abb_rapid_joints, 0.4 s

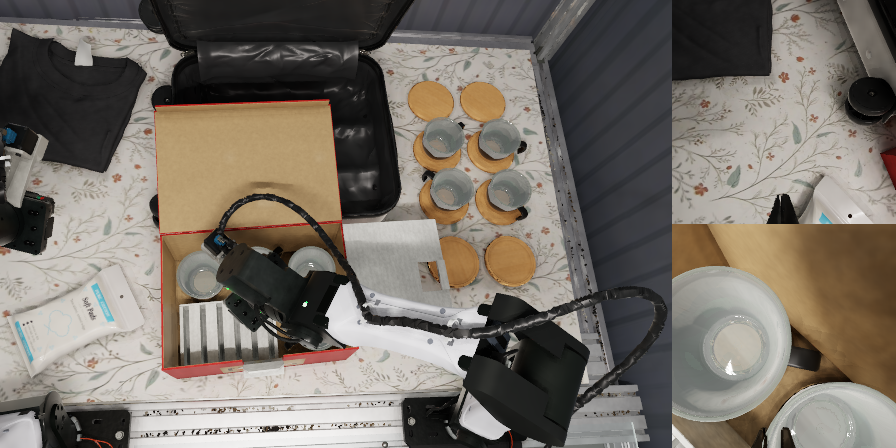R joints 62 99 56 -14 8 12, 215 46 62, 38 41 -83, 74 -67 0, 8. L joints 7 66 56 -48 12 19, 292 306 182, 54 -15 -83, -26 -97 1, 0. Camera 1 7 886, 35 -13 -93, -4 -99 12
T_ROB_R: MoveAbsJ [62.2,99.0,55.8,-14.0,8.0,11.7], vmax, fine, tool0;
T_ROB_R: g_MoveTo 7.8;
T_ROB_L: MoveAbsJ [7.0,66.0,55.7,-48.0,12.4,18.7], vmax, fine, tool0;
T_ROB_L: g_MoveTo 0.0;

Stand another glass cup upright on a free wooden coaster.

T_ROB_R: MoveAbsJ [62.6,92.0,65.3,-30.7,8.7,12.8], vmax, fine, tool0;
T_ROB_R: g_MoveTo 0.0;
